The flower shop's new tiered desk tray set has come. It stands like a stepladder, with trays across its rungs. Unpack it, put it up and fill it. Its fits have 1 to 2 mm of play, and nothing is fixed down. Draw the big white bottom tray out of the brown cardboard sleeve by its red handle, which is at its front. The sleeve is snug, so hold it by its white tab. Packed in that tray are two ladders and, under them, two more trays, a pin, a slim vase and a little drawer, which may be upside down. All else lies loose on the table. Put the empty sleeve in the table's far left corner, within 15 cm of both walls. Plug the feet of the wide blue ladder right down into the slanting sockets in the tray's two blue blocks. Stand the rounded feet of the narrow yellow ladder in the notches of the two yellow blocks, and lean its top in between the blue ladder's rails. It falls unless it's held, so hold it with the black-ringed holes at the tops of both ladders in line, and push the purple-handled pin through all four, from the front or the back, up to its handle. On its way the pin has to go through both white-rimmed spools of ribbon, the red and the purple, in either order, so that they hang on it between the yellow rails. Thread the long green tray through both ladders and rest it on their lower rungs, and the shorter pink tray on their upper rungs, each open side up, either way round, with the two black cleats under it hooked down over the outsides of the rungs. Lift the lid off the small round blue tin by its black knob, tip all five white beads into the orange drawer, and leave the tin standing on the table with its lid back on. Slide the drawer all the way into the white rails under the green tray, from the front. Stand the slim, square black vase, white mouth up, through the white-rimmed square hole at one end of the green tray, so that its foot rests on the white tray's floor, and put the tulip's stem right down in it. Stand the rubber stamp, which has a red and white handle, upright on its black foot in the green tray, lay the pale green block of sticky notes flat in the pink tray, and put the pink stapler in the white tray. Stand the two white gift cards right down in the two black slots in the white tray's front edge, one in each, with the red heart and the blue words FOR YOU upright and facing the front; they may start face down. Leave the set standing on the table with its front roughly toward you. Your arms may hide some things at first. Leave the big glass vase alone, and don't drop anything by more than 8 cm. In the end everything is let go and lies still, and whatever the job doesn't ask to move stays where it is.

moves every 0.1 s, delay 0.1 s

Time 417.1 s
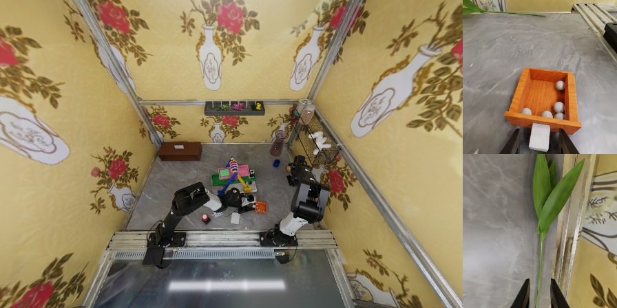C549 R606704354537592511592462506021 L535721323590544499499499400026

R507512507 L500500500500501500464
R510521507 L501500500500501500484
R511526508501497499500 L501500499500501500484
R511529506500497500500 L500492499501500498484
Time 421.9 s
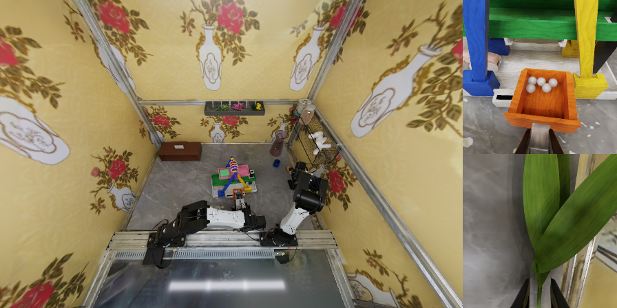C549 R613720356537592512592462507021 L509706328487550586598496517016

L492478507507500504490
L493480506507500504490
L494482505505500503490
L496488503503500502490
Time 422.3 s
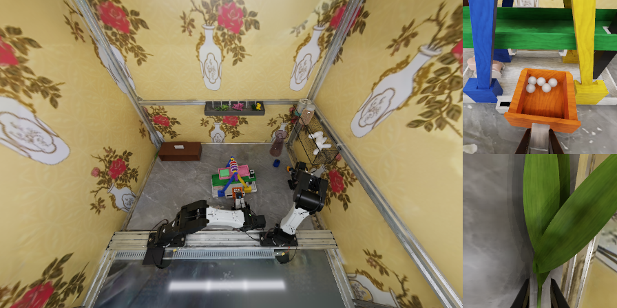C549 R613720356537592512592462507021 L508702330486546588599498517016

L498494501
hold
hold
L502501500
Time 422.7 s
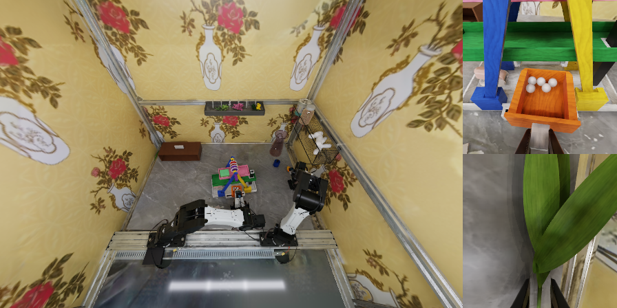C549 R613720356537592512592462507021 L507701330485544589599500517016

L502501500
L502501500
L502501500
L502501500
L501502500
L501502499
L501502499
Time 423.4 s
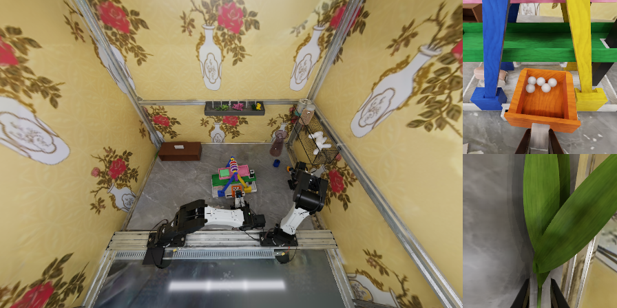C549 R613720356537592512592462507021 L507701330486544588599499517016

L501502499
L501502499
L500503500
L500502500
L500502499
L500502499
L500502500
L500502500
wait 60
R500500500500500500480 L498500501501499500490
R500500500500500500480 L497500502501497501490
R500500500500500500494 L496500503501496501490
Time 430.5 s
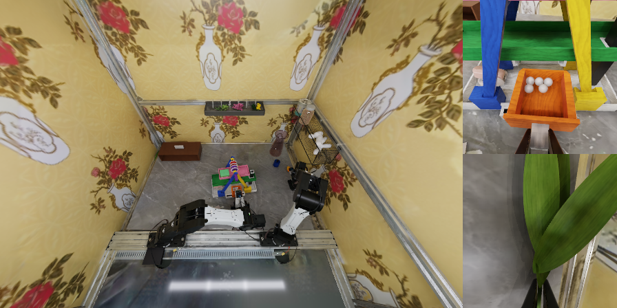C549 R613720356537592512592462507001 L507701330484544588598500518016

L497498504501495500490
R497494498 L498495505501495499490
R495487497501500499500 L500493505501495498490
R489480494 L500494503501496498490
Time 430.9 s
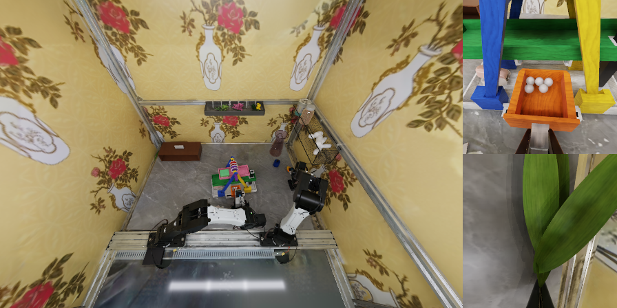C549 R613718356538592514592461507001 L507702332480544588598500522016

R485477491499501501500 L499495501
R478474492497500502500 L498496500
R474473492496500502500 L499496500
R474471497498499503500 L500496500
